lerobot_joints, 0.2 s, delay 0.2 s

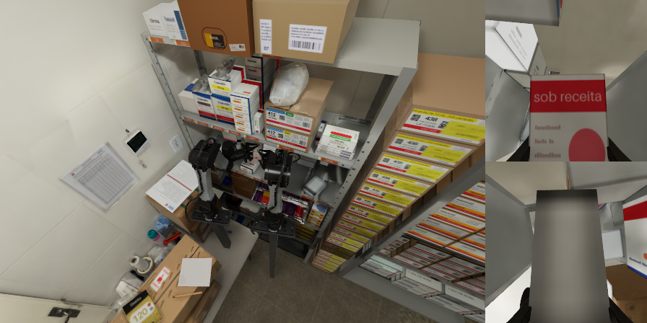R joints -3 98 21 69 -56 91, 342 -40 168, 58 81 -8, -16 2 -99, 55. L joints -10 106 33 65 45 -89, 385 -20 162, 57 -82 -11, 14 -3 99, 55. Camera -394 -204 1078, 58 21 -78, 21 -97 -11
{"right_j1.pos": -2.5, "right_j2.pos": 98.5, "right_j3.pos": 21.1, "right_j4.pos": 68.5, "right_j5.pos": -56.4, "right_j6.pos": 90.8, "right_grip.pos": 59, "left_j1.pos": -9.9, "left_j2.pos": 106.4, "left_j3.pos": 32.6, "left_j4.pos": 64.8, "left_j5.pos": 45.4, "left_j6.pos": -88.8, "left_grip.pos": 59}

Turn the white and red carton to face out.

{"right_j1.pos": -2.5, "right_j2.pos": 98.5, "right_j3.pos": 21.1, "right_j4.pos": 68.5, "right_j5.pos": -56.5, "right_j6.pos": 90.8, "right_grip.pos": 96, "left_j1.pos": -9.9, "left_j2.pos": 106.4, "left_j3.pos": 32.6, "left_j4.pos": 64.8, "left_j5.pos": 45.4, "left_j6.pos": -89.0, "left_grip.pos": 54}
